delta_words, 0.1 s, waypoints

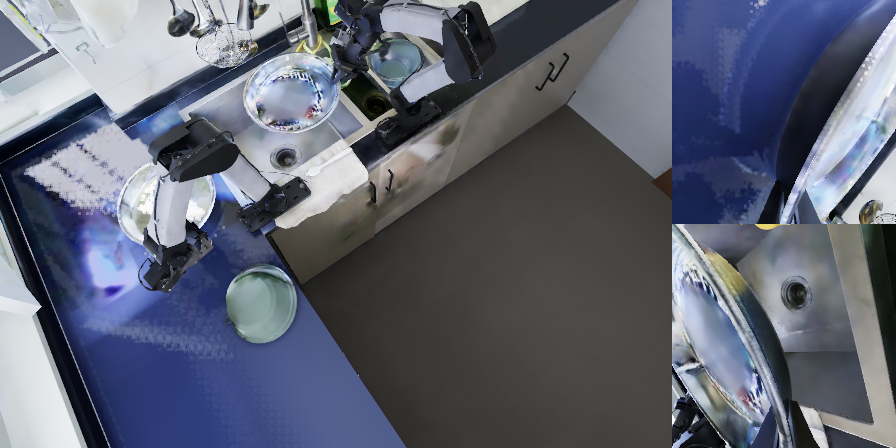R -61 896 795, -56 81 -17, 79 58 16, 8. L -447 974 381, -31 75 58, -55 -64 53, 8. Camera 1006, -6 93 37, 100 6 0

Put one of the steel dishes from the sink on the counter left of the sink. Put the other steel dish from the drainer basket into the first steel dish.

R right 1 cw 1 close 8 L right 7 down 18 away 1 tipnear 1 tipright 1 close 8
